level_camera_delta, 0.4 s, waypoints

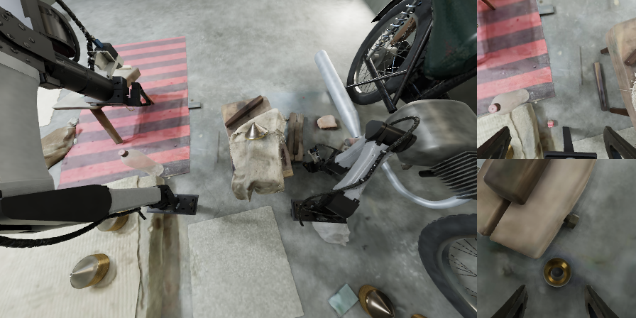R 447 840 323, -17 87 46, 95 1 31, 59. L -338 301 329, 0 88 47, 100 1 -3, 93. Camera 884, -2 92 40, 100 3 0

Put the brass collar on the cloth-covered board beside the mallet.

R502507506500502500501 L500500500
